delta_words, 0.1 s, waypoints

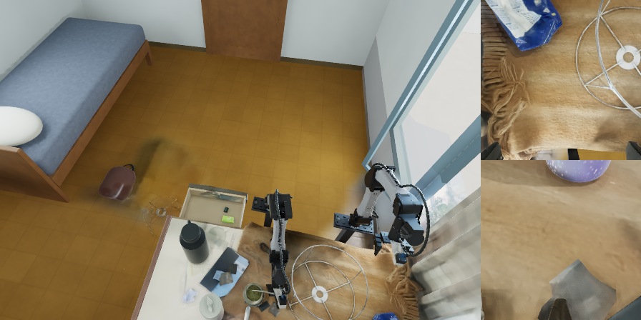R 173 1483 252, 1 61 -79, -100 -6 -6, 0. L 605 1196 390, -10 88 -46, -97 1 23, 93. Camera 1500, 0 81 59, 100 0 0

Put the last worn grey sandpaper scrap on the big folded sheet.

R right 4 down 7 away 5 tipaway 1 ccw 1 L right 0
